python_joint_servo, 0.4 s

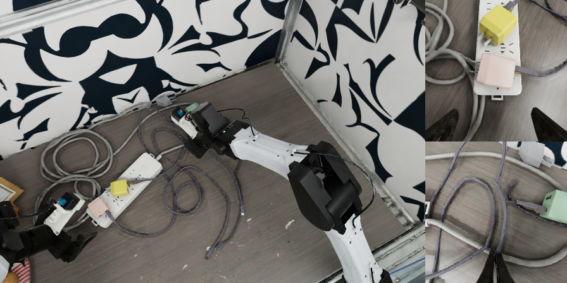R joints 16 133 100 -18 -6 -8, 565 -123 28, 57 27 -78, 44 -90 1, 4. L joints 3 121 89 -43 35 63, 454 240 54, 24 -55 -80, -90 -43 2, 95. Camera 164 -9 776, 43 -20 -88, -45 -89 -1
right.servo_j([0.287, 2.327, 1.745, -0.305, -0.105, -0.132])
right.gripper.move(0.004)
left.servo_j([0.060, 2.104, 1.553, -0.756, 0.618, 1.101])
left.gripper.move(0.095)

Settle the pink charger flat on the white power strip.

right.servo_j([0.289, 2.315, 1.746, -0.302, -0.110, -0.130])
right.gripper.move(0.000)
left.servo_j([0.032, 2.126, 1.541, -0.702, 0.613, 1.067])
